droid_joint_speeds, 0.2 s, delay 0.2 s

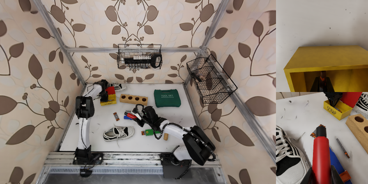R joints 39 80 36 9 -20 -16, 262 -20 128, 39 75 -54, 89 -45 2, 29. L joints -6 139 118 -64 -4 -105, 489 274 31, 9 7 -99, 98 17 10, 8. Camera -123 -57 912, 63 1 -77, 1 -100 -1

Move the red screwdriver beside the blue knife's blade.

[-0.01, 0.00, -0.01, 0.04, -0.02, -0.01, 1.00, 0.00, -0.01, -0.01, 0.01, 0.00, 0.00, 1.00]
